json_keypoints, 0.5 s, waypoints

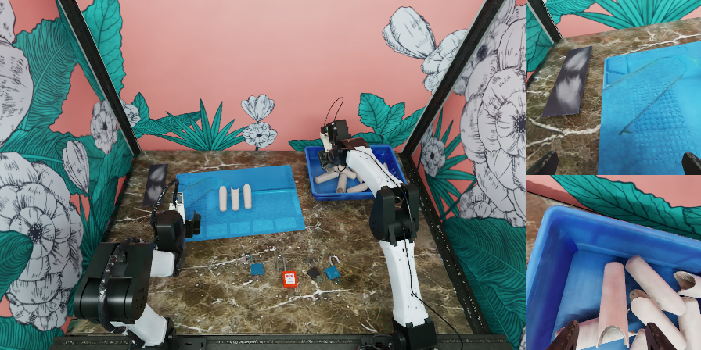R 612 -197 93, 58 -2 -82, 19 -97 16, 51. L 384 329 80, 89 17 -43, 9 -98 -19, 96. Camera -119 64 891, 64 -1 -77, -1 -100 1
{"right": {"points": [543.2, -194.1, 191.0, 605.5, -162.7, 87.1, 619.0, -231.3, 98.7]}, "left": {"points": [277.9, 309.0, 131.9, 389.8, 272.4, 69.5, 379.1, 385.8, 91.5]}}

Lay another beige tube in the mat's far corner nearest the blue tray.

{"right": {"points": [547.2, -203.3, 139.0, 598.0, -173.6, 28.4, 613.7, -242.5, 40.4]}, "left": {"points": [278.0, 309.0, 132.0, 390.0, 272.4, 69.7, 379.3, 385.8, 91.7]}}
